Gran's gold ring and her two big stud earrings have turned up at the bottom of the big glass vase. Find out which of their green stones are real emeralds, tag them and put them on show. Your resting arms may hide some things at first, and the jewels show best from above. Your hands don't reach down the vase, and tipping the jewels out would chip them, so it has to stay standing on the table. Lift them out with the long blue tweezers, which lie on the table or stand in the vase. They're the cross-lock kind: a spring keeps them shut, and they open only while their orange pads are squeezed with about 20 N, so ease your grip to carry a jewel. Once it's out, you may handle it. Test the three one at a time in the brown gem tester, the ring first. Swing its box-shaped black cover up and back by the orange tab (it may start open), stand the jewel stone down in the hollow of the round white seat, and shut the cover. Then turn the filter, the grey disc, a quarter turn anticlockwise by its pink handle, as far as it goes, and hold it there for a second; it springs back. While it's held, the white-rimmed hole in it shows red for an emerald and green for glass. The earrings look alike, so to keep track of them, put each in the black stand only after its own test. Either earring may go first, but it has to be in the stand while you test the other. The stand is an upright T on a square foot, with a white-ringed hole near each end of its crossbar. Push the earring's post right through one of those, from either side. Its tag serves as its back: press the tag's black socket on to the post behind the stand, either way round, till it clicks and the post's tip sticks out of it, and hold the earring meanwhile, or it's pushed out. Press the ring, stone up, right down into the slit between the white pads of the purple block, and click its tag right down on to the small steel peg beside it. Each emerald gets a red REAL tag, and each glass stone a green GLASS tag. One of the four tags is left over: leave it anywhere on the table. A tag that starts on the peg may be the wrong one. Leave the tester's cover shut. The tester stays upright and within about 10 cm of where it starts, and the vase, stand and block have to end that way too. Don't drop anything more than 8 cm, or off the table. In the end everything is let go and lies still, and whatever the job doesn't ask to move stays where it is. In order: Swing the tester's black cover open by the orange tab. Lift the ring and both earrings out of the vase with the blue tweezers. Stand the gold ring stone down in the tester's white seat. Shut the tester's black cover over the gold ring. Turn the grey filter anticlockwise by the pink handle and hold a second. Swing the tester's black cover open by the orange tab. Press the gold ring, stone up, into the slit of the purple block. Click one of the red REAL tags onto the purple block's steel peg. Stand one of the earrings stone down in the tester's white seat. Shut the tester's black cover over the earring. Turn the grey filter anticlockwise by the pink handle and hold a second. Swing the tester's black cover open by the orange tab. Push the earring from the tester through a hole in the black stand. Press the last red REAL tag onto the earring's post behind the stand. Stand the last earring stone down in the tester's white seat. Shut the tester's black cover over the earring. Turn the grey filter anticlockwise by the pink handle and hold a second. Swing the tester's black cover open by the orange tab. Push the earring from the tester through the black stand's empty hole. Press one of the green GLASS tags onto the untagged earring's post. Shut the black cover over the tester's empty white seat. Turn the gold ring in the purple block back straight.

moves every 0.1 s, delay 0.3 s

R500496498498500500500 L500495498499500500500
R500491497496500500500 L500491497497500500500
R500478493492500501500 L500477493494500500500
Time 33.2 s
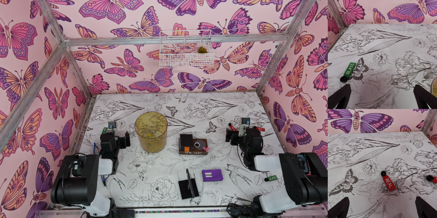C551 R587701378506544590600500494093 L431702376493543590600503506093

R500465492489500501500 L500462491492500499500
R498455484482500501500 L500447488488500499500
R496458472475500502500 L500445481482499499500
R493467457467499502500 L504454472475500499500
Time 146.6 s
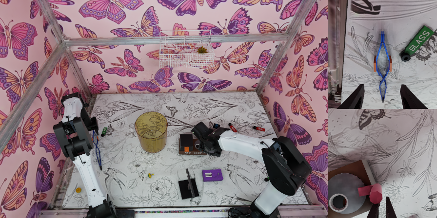C551 R551711355518592535593495463009 L395710375508598484593499537054

R492495515503469504500
R490495515503468505500
R489494515504468505500
R488493515504467506500
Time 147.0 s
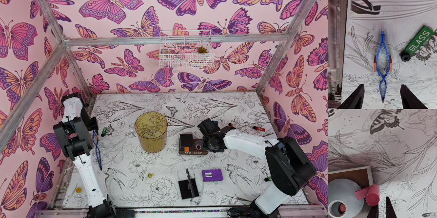C551 R553712359510593536599495485009 L395710375508598484593499537054

R487493515504467506500
R486493514504467506500
R485493515504467505500
R485493513505474505500
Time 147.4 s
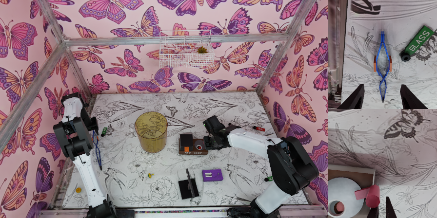C551 R553712362500594535599496511009 L395710375508598484593499537054

R484493515505475506500
R483493516505473506500
R483493516505478507500
R483493514505480507500
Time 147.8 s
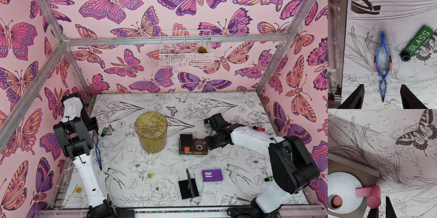C551 R553712364491594533594496535009 L395710375508598484593499537054

R484493512504482507500
R484492511504486507500
R485492510504489507500
R487492508504492507500
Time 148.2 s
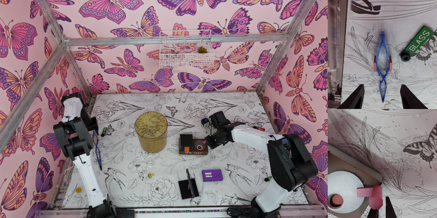C551 R552712365486594530586497550009 L395710375508598484593499537054

R487492507504494507500
R488492507503495507500
R488492507503495507500
R489493507504496506500
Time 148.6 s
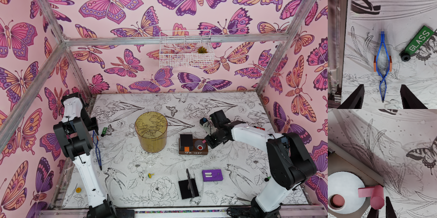C551 R551712366483594530583497556009 L395710375508598484593499537054

R491494507504498505500
R493495506503499504500
R495496504502499503500
R496497503
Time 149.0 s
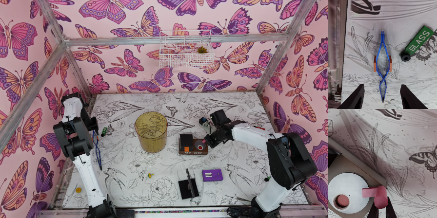C551 R550712367479593530581499559009 L395710375508598484593499537054

R497498502
R497498501
R498499500
hold
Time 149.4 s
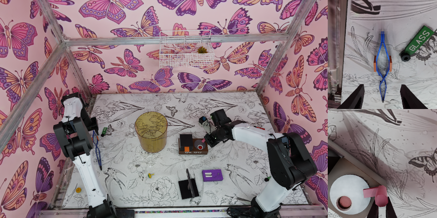C551 R549711368477592531581500559010 L395710375508598484593499537054

hold
hold
hold
hold
hold
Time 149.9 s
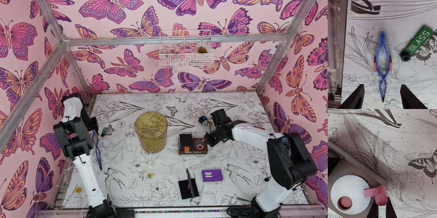C551 R549711368477592532581500559010 L395710375508598484593499537054

hold
hold
hold
hold
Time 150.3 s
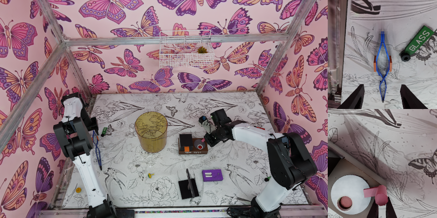C551 R549711368476592532581500559010 L395710375508598484593499537054

hold
hold
hold
R501499498500502499495
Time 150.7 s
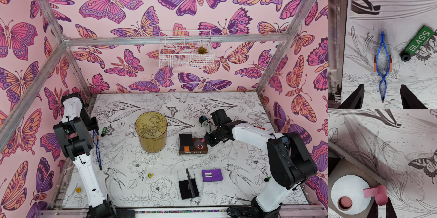C551 R549711368476592532581500559010 L395710375508598484593499537054

R502499497500504499495
R504499494500510499495
R506499490500515499500
R508499483500521498500
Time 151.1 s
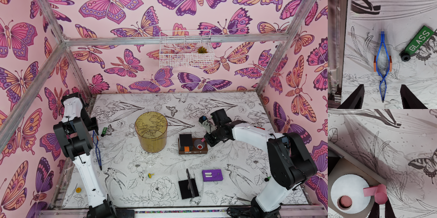C551 R548711368476592532581501559001 L395710375508598484593499537054

R511501477499526497500
R511503472499528496500
R512504470499529495500
R512502468498527494500
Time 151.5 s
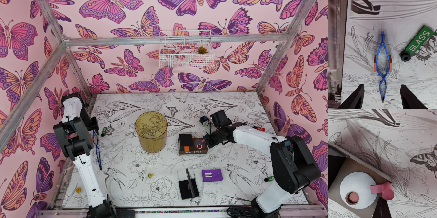C551 R547709365476591534586504551000 L395710375508598484593499537054

R512498469498525494500
R515494464499519493500
R519494458499514492500
R523498452500507491500
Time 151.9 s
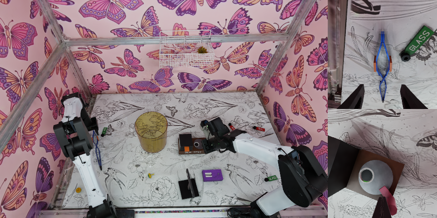C551 R543706356480590539594507533000 L395710375508598484593499537054

R526501450502502490500
R526507461501502489500
R524511466503498489500
R521515469506494489500
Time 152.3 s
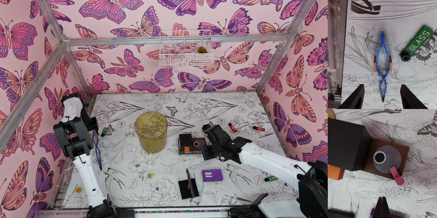C551 R542700346479588543595508530000 L395710375508598484593499537054

R516518473509489490500
R509515484513485491500
R503512497516484492500
R499512502517482492500
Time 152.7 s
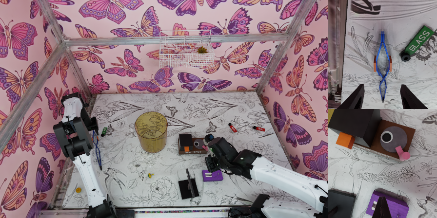C551 R544700334476587544592505539000 L395710375508598484593499537054

R497510504518481493500
R495509504519480494500
R493509503519479495500
R491509502519478495500
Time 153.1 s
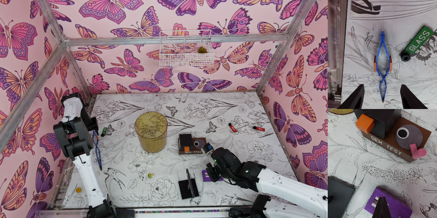C551 R542704330467580550581497559000 L395710375508598484593499537054

R489508502518478496500
R488507502518478496500
R488507503518478497500
R489509504518478497500
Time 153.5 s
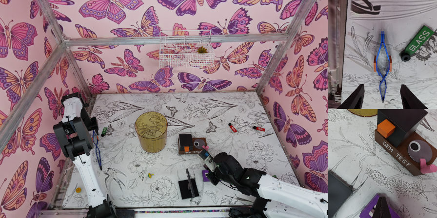C551 R538706330456572553565485574000 L395710375508598484593499537054

R490510508518478497500
R489508512518478497500
R488506516518477498500
R486504518519476499500
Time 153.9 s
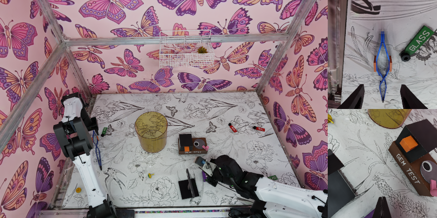C551 R533708330443564551546473585000 L395710375508598484593499537054

R486503520519475499500
R484501519519475500500
R487496516516482501500
R487495514515483501500
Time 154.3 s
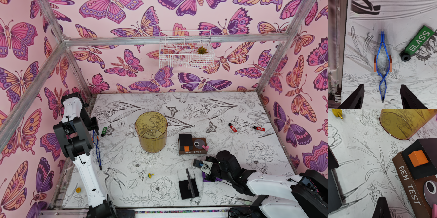C551 R530711335434560546528463589000 L395710375508598484593499537054

R491499511513485500500
R493504512510487499500
R497506508507491498500
R498506506506492498500
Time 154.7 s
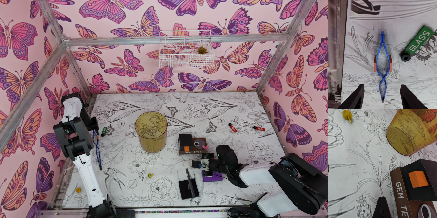C551 R525710340424552539510451586000 L395710375508598484593499537054

R499508505505493498500
R500511506504494497500
R501512506503495497500
R501511505502496497500
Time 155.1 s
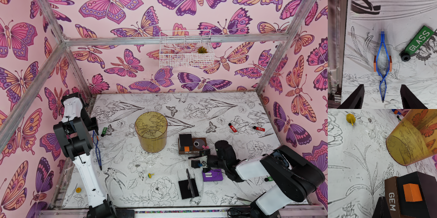C551 R522709343418547534501442582000 L395710375508598484593499537054

R502511505501496497500
R503511502500498497500
R505512501498500496500
R506514498497501496500
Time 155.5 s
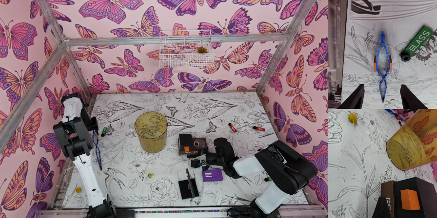C551 R520709345416545530495438578000 L395710375508598484593499537054

R506514499496502496500
R507515499495503496500
R507515500495503496500
R506514499495503496500
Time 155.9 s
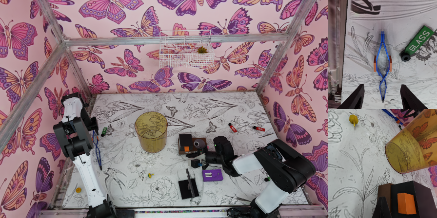C551 R520709345414543528492435575000 L395710375508598484593499537054

R505511499496503497500
R504507500498503497500
R503505500499502498500
R502504500
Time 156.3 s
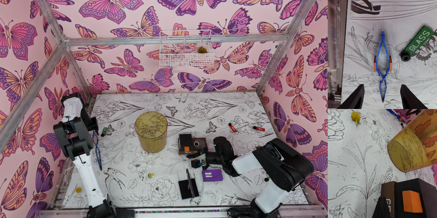C551 R520711345415546528491437577000 L395710375508598484593499537054

R501502499
R501502499
hold
hold
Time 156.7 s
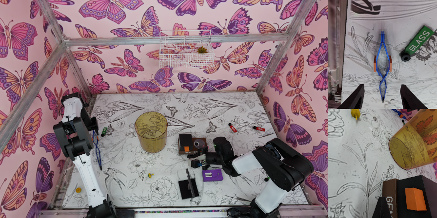C551 R521712346417547529492438578000 L395710375508598484593499537054

hold
hold
hold
hold
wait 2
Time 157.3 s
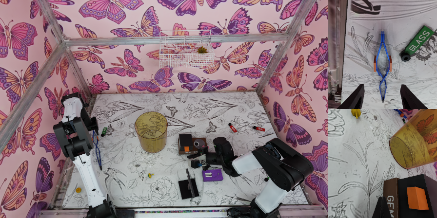C551 R521713345417548529491438578000 L395710375508598484593499537054

R499499503
R498498507500501500500
R496496513500502501500
R494492519500503501500
R494483520501503501500
R496475517
R498470513
R499464513
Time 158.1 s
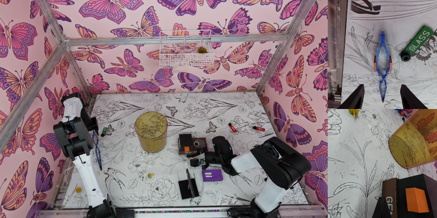C551 R520712347417548529492439579000 L395710375508598484593499537054

R499464516
R499465519
R499465523
R499465525
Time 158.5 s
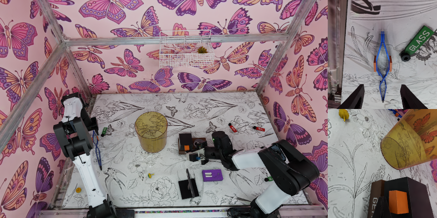C551 R520706351418549530493439579000 L395710375508598484593499537054

R499467526
R499469527503499501500
R500473530503499501500
R499477530503499501500
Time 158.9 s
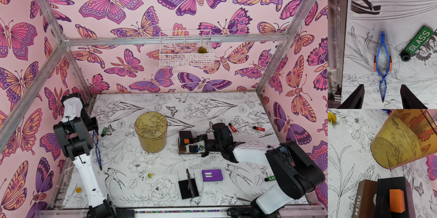C551 R520699357418549530494441580000 L395710375508598484593499537054

R498484529
R498487528
R499491529
R499495529
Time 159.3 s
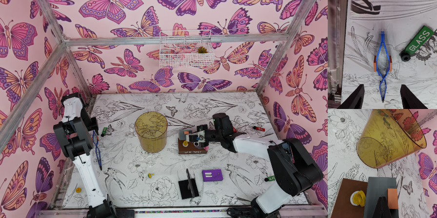C551 R520692366418548532496439579000 L395710375508598484593499537054

R499498525
R500499522
R500499515
R499498511
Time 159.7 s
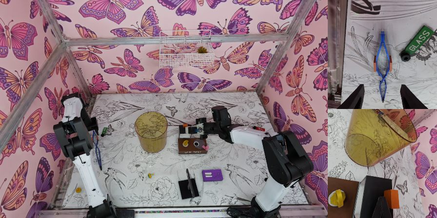C551 R520692376418548532496439579000 L395710375508598484593499537054

R499496503
R499495499
R504492494
R507490491
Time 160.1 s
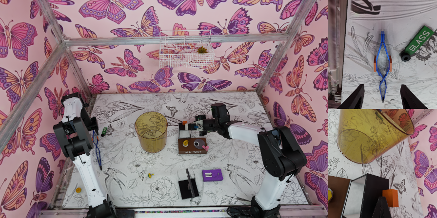C551 R520693380418548532496439579000 L395710375508598484593499537054

R509489488
R509488487
R505488489
R504487491501497501500
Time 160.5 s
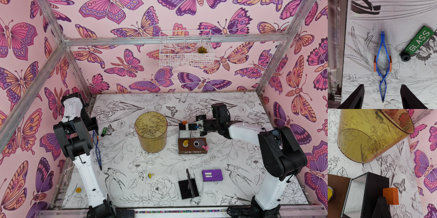C551 R521693380418548532496439579000 L395710375508598484593499537054

R505486492501497501500
R506485492502497501500
R506484491502497501500
R504485491502497502500
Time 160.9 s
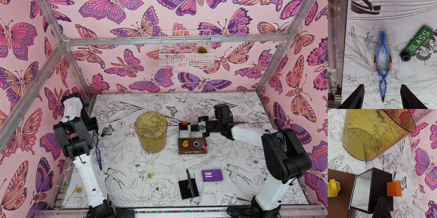C551 R524693378419549532496440580000 L395710375508598484593499537054

R502486492502497502500
R500488493502497502500
R499488494502497502500
R499488495502497502500
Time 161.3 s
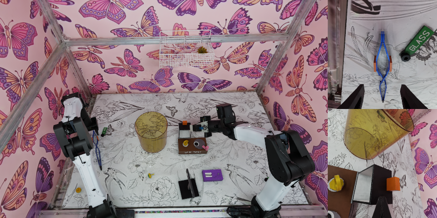C551 R526691377419549532496440580000 L395710375508598484593499537054

R499487495502497502500
R499489496502497501500
R499493498
R499497499
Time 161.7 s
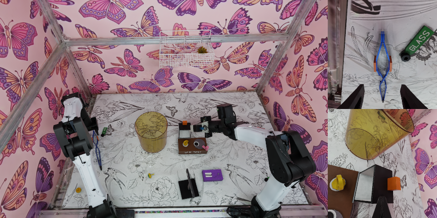C551 R526691376419549532495440580000 L395710375508598484593499537054

hold
R500498502
R499497503
R499497503
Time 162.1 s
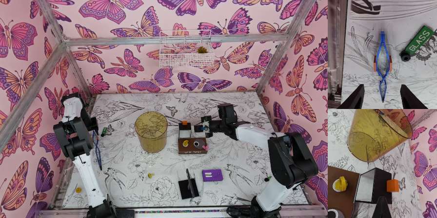C551 R526689375418548530494439579000 L395710375508598484593499537054

R499497503
R500498503
hold
hold
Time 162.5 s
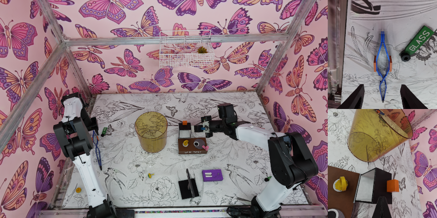C551 R526689375418548530494439579000 L395710375508598484593499537054

hold
hold
hold
R501502499499502500540
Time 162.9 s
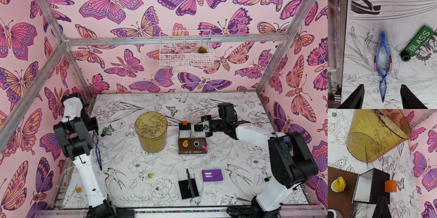C551 R526688375418548530494439579000 L395710375508598484593499537054

R503502498498504500540
R506503495495508500527
R510505492493512500505
R514506488489517500500
R516507488487521499500
R518508487485524499500
